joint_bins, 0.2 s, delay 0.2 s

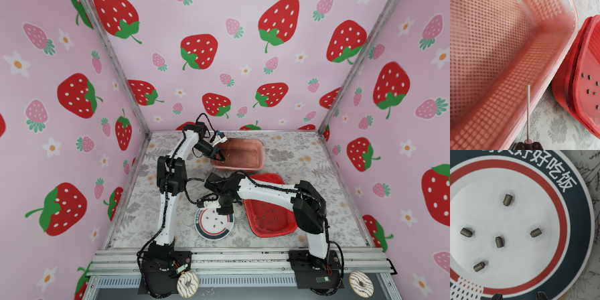R joints 62 115 91 -55 -5 -34, 189 83 74, 1 23 -97, 99 10 3, 22. L joints -13 139 129 -78 49 28, 435 73 120, -15 -75 -65, -61 -44 65, 4. Camera -124 63 878, 63 0 -77, -1 -100 0

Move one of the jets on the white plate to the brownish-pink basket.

128 128 129 128 129 128 61 128 128 128 128 128 128 0
